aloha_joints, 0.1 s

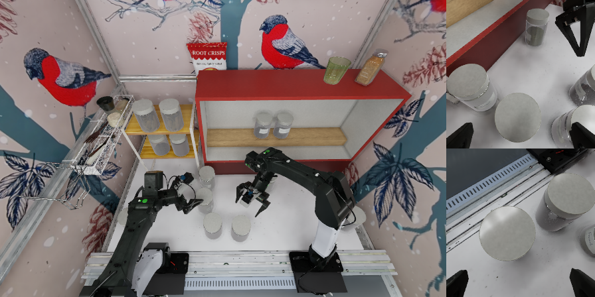R joints 37 106 86 -82 -43 -110, 172 -32 163, -54 44 -72, 62 78 2, 91. L joints -1 51 37 -36 48 40, 226 179 193, 43 -74 -51, -86 -51 1, 92. Camera -123 66 883, 65 0 -76, -1 -100 0
[-0.010, 0.882, 0.650, -0.628, 0.834, 0.699, 1.00, 0.651, 1.856, 1.496, -1.430, -0.745, -1.921, 0.99]

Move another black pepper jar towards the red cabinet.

[-0.010, 0.882, 0.650, -0.628, 0.834, 0.699, 1.00, 0.690, 1.883, 1.503, -1.504, -0.739, -1.983, 1.00]
